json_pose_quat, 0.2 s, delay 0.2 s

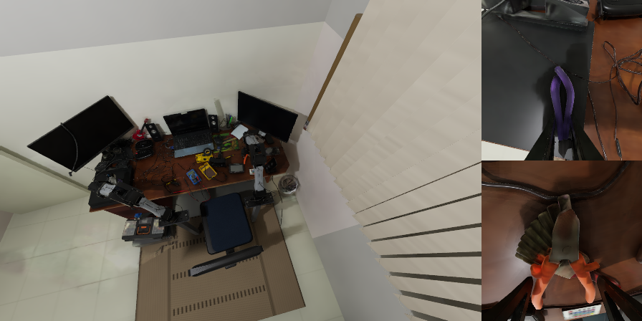R 374 -330 20, -4 -7 -100, -24 -97 8, 91. L 280 661 83, 55 13 -82, 18 -98 -3, 22. Camera -348 -103 1239, 50 -10 -86, -21 -98 -1
{"right": {"position": [0.374, -0.330, 0.020], "rotation": [0.039, 0.992, -0.123, -0.017], "gripper": 0.091}, "left": {"position": [0.280, 0.661, 0.083], "rotation": [0.042, -0.951, -0.081, -0.295], "gripper": 0.022}}

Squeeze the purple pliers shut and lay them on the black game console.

{"right": {"position": [0.376, -0.329, 0.020], "rotation": [0.033, 0.992, -0.122, -0.014], "gripper": 0.092}, "left": {"position": [0.279, 0.662, 0.069], "rotation": [0.029, -0.953, -0.081, -0.292], "gripper": 0.000}}
